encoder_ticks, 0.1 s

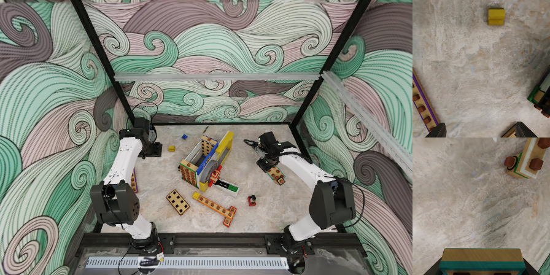R joints 14 92 70 -52 14 -23, 346 -259 117, 33 -17 -93, 52 -79 33, 63. L joints 4 92 87 -65 1 4, 360 326 190, 33 0 -94, 0 -100 0, 63. Camera -116 52 876, 65 1 -76, 0 -100 -1
2206,3095,2850,1456,2209,1783,63,2092,3095,3035,1308,2062,2093,63

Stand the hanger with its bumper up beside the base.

2239,3067,2870,1555,2259,1920,22,2092,3095,3035,1308,2062,2093,65
